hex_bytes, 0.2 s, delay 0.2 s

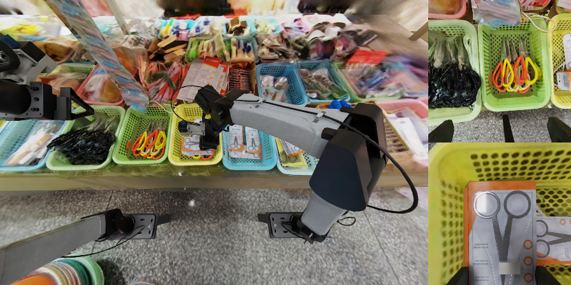R -52 466 247, -43 90 -1, -3 0 100, 63. L -365 247 220, 2 88 47, 100 -2 -1, 92. Camera 575, -1 89 46, 100 1 0

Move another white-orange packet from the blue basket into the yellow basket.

7EC7FF85E8087EF80A645800800800800800800000
